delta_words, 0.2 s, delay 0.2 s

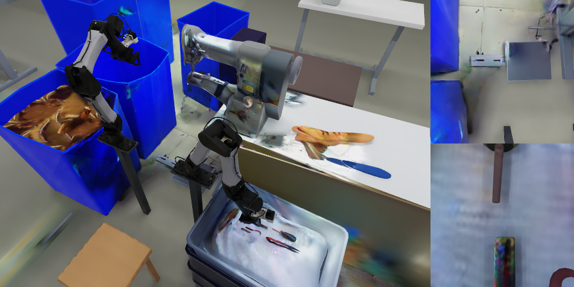R 187 1098 507, 51 83 -24, -44 1 -90, 11. L -423 715 1185, 24 88 41, 88 -2 -47, 92. Camera 1021, 0 75 66, 100 0 0

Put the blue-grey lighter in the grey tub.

R left 1 up 2 near 3 tipright 1 close 6 L right 0 open 1
